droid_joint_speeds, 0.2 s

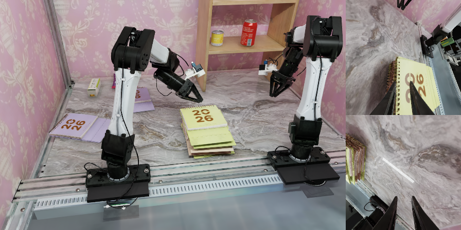R joints -16 107 81 -78 -19 -49, 293 -338 106, -10 37 -92, 48 -79 -37, 29. L joints -29 116 81 -46 58 38, 278 -10 113, -33 -77 -54, -84 -2 54, 28. Camera -635 224 657, 83 -12 -55, -14 -99 0

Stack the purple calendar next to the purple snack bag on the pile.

[0.00, 0.00, 0.00, 0.00, 0.00, 0.00, 0.69, 0.00, 0.01, 0.00, 0.00, 0.00, 0.00, 0.70]
